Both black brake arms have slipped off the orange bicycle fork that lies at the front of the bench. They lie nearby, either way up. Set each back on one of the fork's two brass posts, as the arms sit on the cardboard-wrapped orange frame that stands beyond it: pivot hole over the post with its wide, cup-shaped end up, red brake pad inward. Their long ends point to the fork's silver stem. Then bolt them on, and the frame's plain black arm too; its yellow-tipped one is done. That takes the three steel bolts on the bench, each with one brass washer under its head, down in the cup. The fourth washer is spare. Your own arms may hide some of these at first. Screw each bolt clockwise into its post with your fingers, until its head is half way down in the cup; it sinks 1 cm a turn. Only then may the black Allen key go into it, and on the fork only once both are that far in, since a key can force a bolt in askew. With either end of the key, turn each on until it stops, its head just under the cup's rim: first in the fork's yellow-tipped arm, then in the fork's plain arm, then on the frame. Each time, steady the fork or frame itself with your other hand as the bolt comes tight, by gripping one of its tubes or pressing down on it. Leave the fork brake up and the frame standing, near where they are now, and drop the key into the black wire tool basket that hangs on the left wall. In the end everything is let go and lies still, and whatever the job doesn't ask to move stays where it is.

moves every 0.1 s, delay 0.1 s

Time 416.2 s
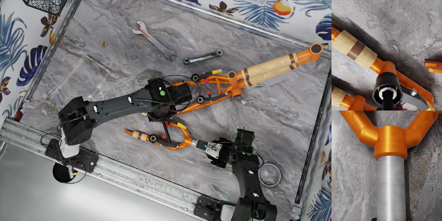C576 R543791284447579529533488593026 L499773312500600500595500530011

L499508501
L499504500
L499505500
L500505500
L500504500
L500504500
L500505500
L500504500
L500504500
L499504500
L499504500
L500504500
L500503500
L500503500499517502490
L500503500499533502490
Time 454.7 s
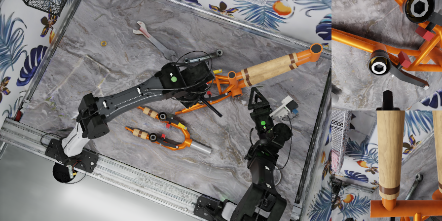C576 R581748327485512598544590496072 L533754325540591508564466568011

R501496500 L498503500
R501496500 L498503500
R501496500 L498503500
R501496500 L498503500
R501497500 L498503500
R501497500 L498503500
R500497500 L498503500
R500497500 L498503500
R500497500 L499502500
R500498500
hold
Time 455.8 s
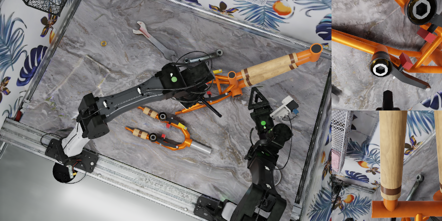C576 R581747327485511598544590497072 L533754325539592509565466568011

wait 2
R500500506
R499501511
R498502516
R497507517498499501500
R495511515497499502500
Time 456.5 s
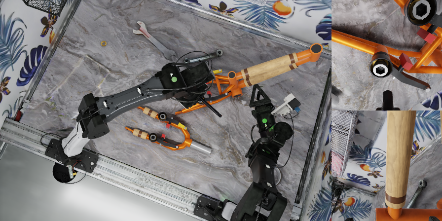C576 R582745329486509599545589499072 L533754325539592509565466568011

R496512513497499502500
R496513512497499502500
R496513512497499502500
R495512512497499502500
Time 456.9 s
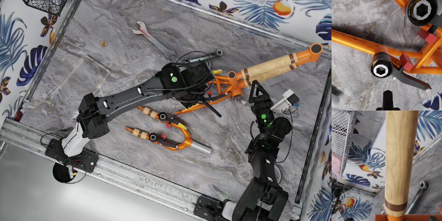C576 R582746333486509599544590498072 L533755325539592509565466568011

R495510510
R496510507
R496510504
R496511504
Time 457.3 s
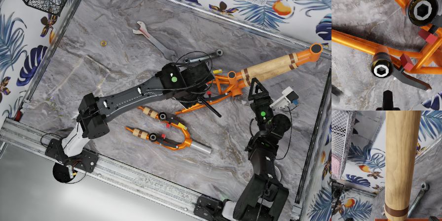C576 R581746335486509599544590498072 L533755325538592508565467568011

R496511504
R496511504
R496511504
R496511504
R497509503
R498505501
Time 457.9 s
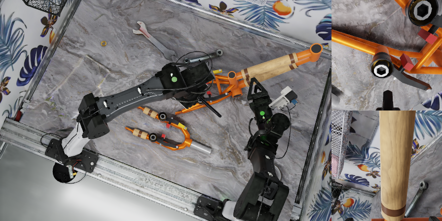C576 R581748336485511598543590497072 L533755325538592508565467568011

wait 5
R499501504
R498502508
R497503516500499500500
R497504520
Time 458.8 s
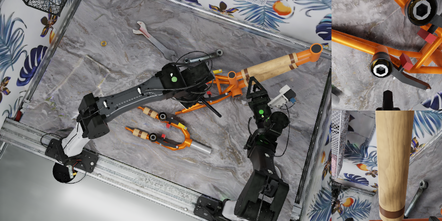C576 R580748338484511598543590497072 L533754325539592509565466568011

R498502517500499500500
R499501514
R499500512
R499501512
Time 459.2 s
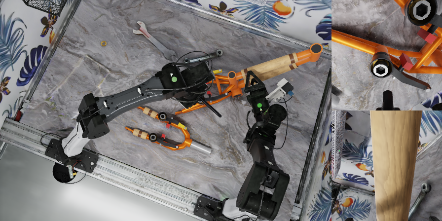C576 R579749343483511598543590497072 L533754325539592509565466568011

R499503510
R500502508
R500502508
R499502509
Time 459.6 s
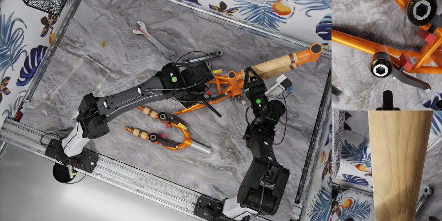C576 R578749347483511598543590497072 L533754325539592509565466568011

R499503508
R500503504
R501503501
R501502500
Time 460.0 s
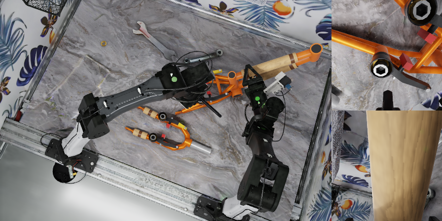C576 R578750349483511598543590498072 L533754325539592509565466568011

R501502500
R501502500
R501502500
R501502500
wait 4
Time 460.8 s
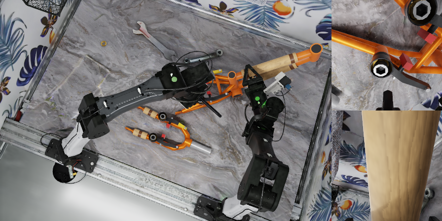C576 R578750349483511598543590497072 L533754325539592509565466568011

R501500500500499500494
R501500500500499500494
R500500500500499500488
R500500500500500500488
R501500500500500500488
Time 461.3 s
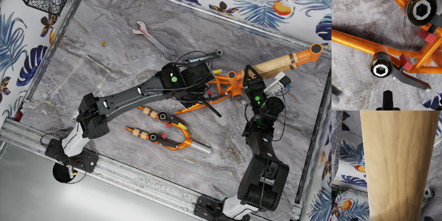C576 R578750349483511598543590497060 L533754325539592509565466568011

R501500499500500500488
R500500499500499500488
R500500499500499500488
R500499500500499500488
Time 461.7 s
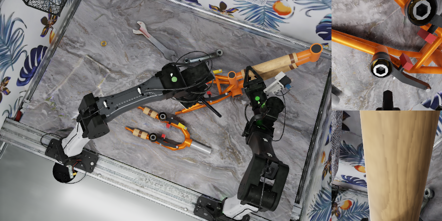C576 R578750349483511598543590497042 L533754325539592509565466568011

R501499500500500500488
R501499499500500500488
R500499499500499500494
R500498499500499500494
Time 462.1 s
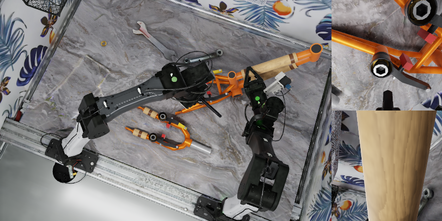C576 R578750349483512598543590497035 L533754325539592509565466568011

R500498499500499500494
R501499500500500500504
R500499500
R500499499
L500502501
L500505501500501501490
L501509502500502502490
L501512503500503503490
L501512503500503503490
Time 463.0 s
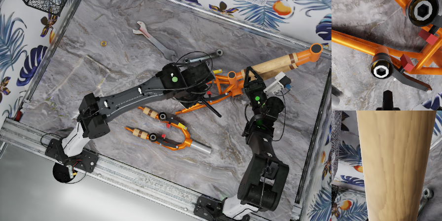C576 R578750349483512598543590497035 L533756325538592508565467568011

L500510503500503503490
L499508502500503502490
L498507502500502502490
L498509502500502502490
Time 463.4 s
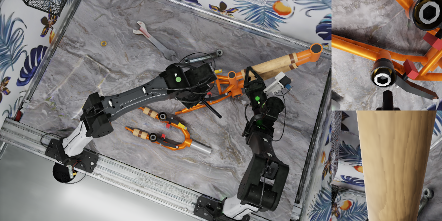C576 R578750349483512598543590497035 L534759325536593507567469568011

L498508502
L498508502
L498506502
L498505502
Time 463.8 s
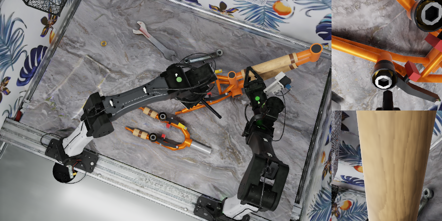C576 R578750349483512598543590497035 L534760325535593507567469567011

L498505502
L498505502
L498505502
L498504502
L498504502
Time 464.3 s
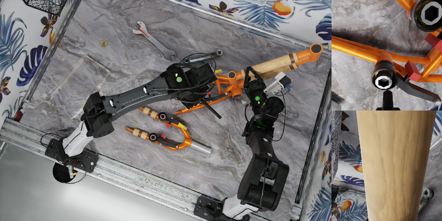C576 R578750349483512598543590497035 L534760325535593507568469567011

L498504502
L498504502
L498504502
L498504502
L498504502
L498504502
L498504501
L498503500
L499503500
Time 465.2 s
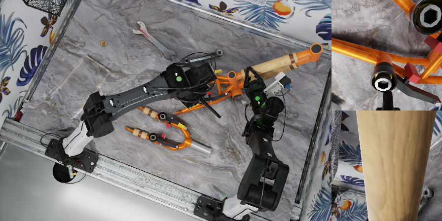C576 R578750349483512598543590496035 L533760326535593507568469567011

L499503499
L499503499
L499503499
L499503500
L499503500
L499503500
L499503500
L499504500
L499504500
L499505500499500501490
L500506500
L500507500499500502490
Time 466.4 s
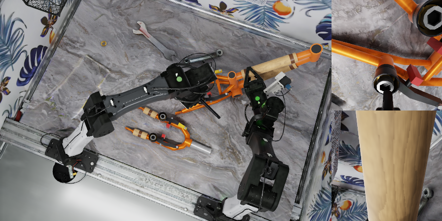C576 R578750349483512598543590496035 L533761326534594507568470567011

L500507500
L500507500
L500504500499500501490
L500504500
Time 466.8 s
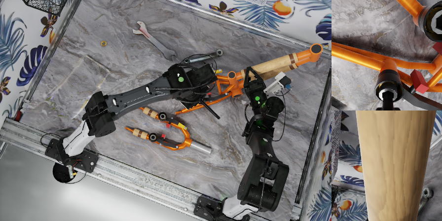C576 R578750349483512598543590496035 L533764326533594506569472567011

L500505500499500501490
L500506500
L500507500
L500507500
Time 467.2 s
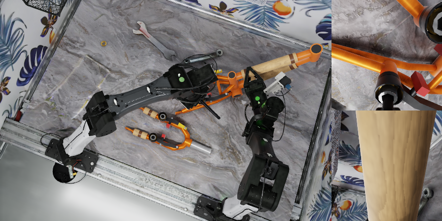C576 R578750349483512598543590496035 L534764326532594506569472567011

L501509499
L500509499
L500509499
L500509499
L500509499
L500509499
L500508499
L500508499
L500508499
L500508499
L500508499
L500508499
L500508499
L500508499
L500506500
L499504500
L499505500506520503490
L500505500513539505490
L500505500519555506490
